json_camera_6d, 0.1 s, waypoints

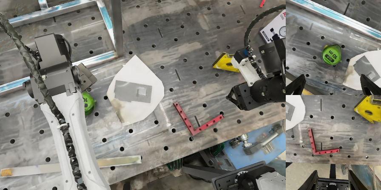R 271 -2 595, -15 8 99, 93 -34 17, 51. L -207 -18 611, -25 3 97, 73 -65 21, 93. Camera 743, 6 -28 -96
{"right": {"position": [0.271, -0.002, 0.595], "rotation": [-0.347, -0.938, 0.020, 0.926, -0.339, 0.167], "gripper": 0.051}, "left": {"position": [-0.207, -0.018, 0.611], "rotation": [-0.639, -0.757, -0.139, 0.728, -0.653, 0.211], "gripper": 0.093}}

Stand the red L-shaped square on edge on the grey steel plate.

{"right": {"position": [0.228, 0.017, 0.651], "rotation": [-0.361, -0.926, 0.106, 0.927, -0.344, 0.149], "gripper": 0.050}, "left": {"position": [-0.203, -0.012, 0.593], "rotation": [-0.643, -0.762, -0.078, 0.730, -0.641, 0.236], "gripper": 0.093}}
